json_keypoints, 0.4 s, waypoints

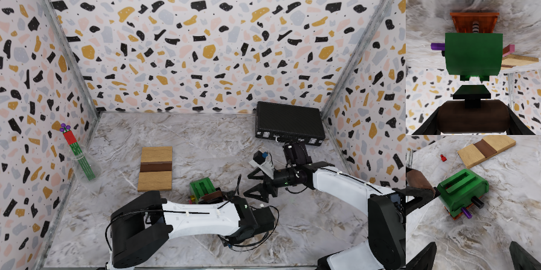R 281 -103 124, 13 81 -57, 91 -33 -25, 87. L 226 30 131, 75 26 -60, -35 94 -3, 72. Camera -136 88 848, 66 -4 -75, -2 -100 3
{"right": {"points": [264.7, -200.0, 192.0, 232.0, -85.2, 137.0, 329.6, -120.1, 110.3]}, "left": {"points": [135.2, -0.9, 203.6, 209.5, 73.3, 129.5, 241.7, -12.6, 132.6]}}

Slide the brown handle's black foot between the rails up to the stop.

{"right": {"points": [264.7, -200.0, 192.0, 232.0, -85.2, 137.0, 329.6, -120.1, 110.4]}, "left": {"points": [136.4, 2.0, 199.9, 215.9, 58.1, 125.0, 233.7, 9.8, 125.5]}}
